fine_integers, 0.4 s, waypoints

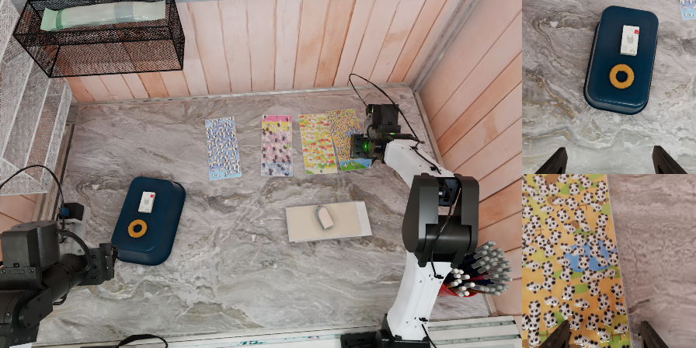R 526 -359 26, 50 -5 -86, -10 -99 0, 55. L 221 296 208, 51 -2 -86, -2 -100 1, 68. Camera 55 -32 861, 43 -2 -90, -7 -100 -1
52585,-35925,2568,30038,-1559,8133,5510,22131,29616,20773,30158,-320,8292,6754

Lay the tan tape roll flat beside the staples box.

51914,-35640,3065,30237,-1447,7634,5620,21699,29928,19688,30371,-226,7926,6794
